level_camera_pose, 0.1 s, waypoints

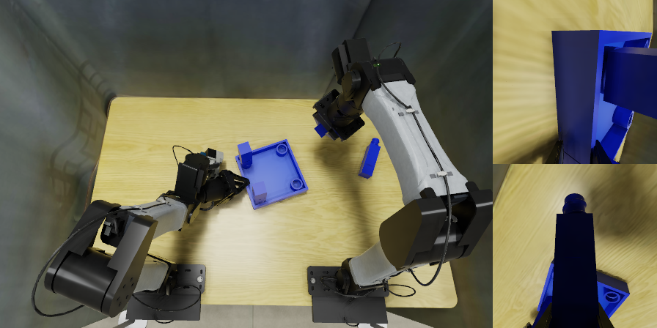R 192 618 314, -9 99 14, 62 16 -77, 29. L -9 759 210, 75 58 32, 55 -81 20, 23. Camera 781, 0 94 33, 100 0 0
R548654329491599514562516423029 L498690303575558532555419520023

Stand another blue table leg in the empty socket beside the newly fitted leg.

R538649330469595503544518412000 L496693301572561532557421522022
